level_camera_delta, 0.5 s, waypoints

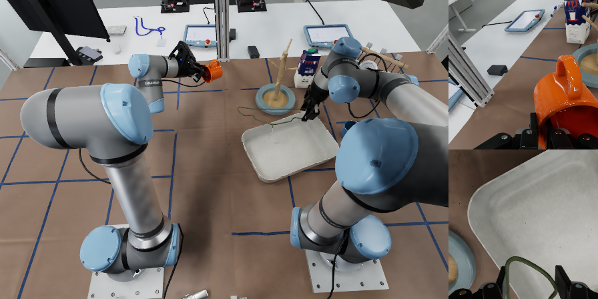R 305 771 616, -15 99 0, -9 -1 -100, 53. L -99 705 813, 61 54 58, 52 28 -81, 10. Camera 940, -2 86 51, 100 2 0

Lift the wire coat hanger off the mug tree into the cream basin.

R520533504503478504461 L500500500500500500491
